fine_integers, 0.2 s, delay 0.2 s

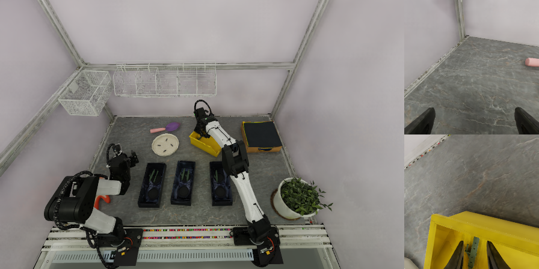R 566 -75 51, 49 7 -87, -37 -89 -28, 28. L 378 361 96, 87 38 -31, 39 -92 -3, 92. Camera -121 -68 877, 63 0 -78, -1 -100 -1
56597,-7465,5088,-27979,6459,-7135,2844,37751,36057,9570,-23089,-4398,-16704,9160

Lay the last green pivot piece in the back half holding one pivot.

56139,-6696,3281,-27996,6106,-6970,2830,37751,36059,9574,-23078,-4402,-16719,9160
